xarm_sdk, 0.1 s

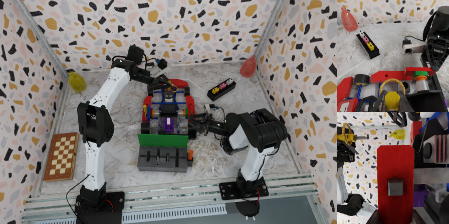R 298 -111 113, 42 91 -3, -1 -3 -100, 36. L 424 -22 229, -8 -89 -44, -100 8 1, 13. Camera -157 17 910, 54 -3 -84, -8 -100 -2
right.set_servo_cartesian([298.5, -110.7, 112.7, -91.6, 0.1, -24.9])
right.set_gripper_position(332)
left.set_servo_cartesian([424.1, -22.2, 229.1, 178.7, -63.8, -93.5])
left.set_gripper_position(123)

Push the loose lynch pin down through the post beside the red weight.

right.set_servo_cartesian([299.6, -105.1, 112.4, -91.1, 0.2, -24.4])
right.set_gripper_position(230)
left.set_servo_cartesian([414.7, -47.8, 232.0, 179.7, -61.7, -92.5])
left.set_gripper_position(0)
